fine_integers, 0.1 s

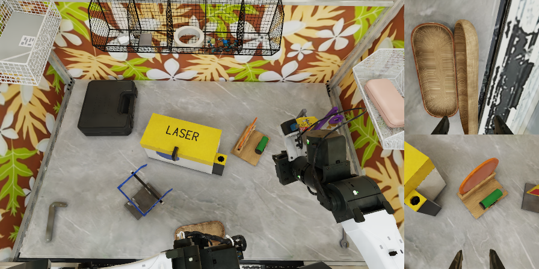R 308 -218 232, 60 22 -77, 34 -94 0, 28. L 69 -4 98, 11 -10 -99, -98 -15 -10, 43. Camera 66 -2 834, 46 -1 -89, 1 -100 1
30846,-21830,23242,-28087,-4942,-10084,2768,6863,-401,9825,23706,-20398,2395,4285

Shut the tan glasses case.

30846,-21831,23244,-28080,-4957,-10069,2806,7079,-1109,9522,23734,-20051,2647,4294
